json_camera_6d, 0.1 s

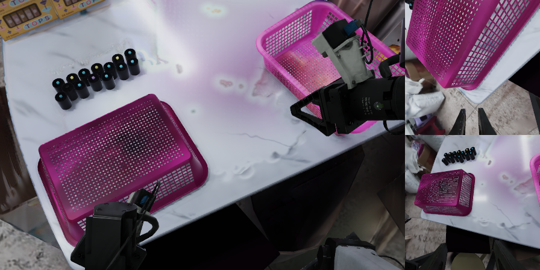R 168 -49 590, -62 -1 79, 74 -37 57, 56. L -171 183 663, -30 -7 95, 79 54 29, 16. Camera 818, 0 -45 -89
{"right": {"position": [0.168, -0.049, 0.590], "rotation": [-0.281, -0.931, -0.234, 0.735, -0.366, 0.570], "gripper": 0.056}, "left": {"position": [-0.171, 0.183, 0.663], "rotation": [0.530, -0.841, 0.110, 0.792, 0.537, 0.288], "gripper": 0.016}}

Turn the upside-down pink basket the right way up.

{"right": {"position": [0.168, -0.049, 0.590], "rotation": [-0.282, -0.931, -0.234, 0.735, -0.366, 0.571], "gripper": 0.055}, "left": {"position": [-0.150, 0.186, 0.697], "rotation": [0.691, -0.700, 0.181, 0.647, 0.711, 0.275], "gripper": 0.012}}
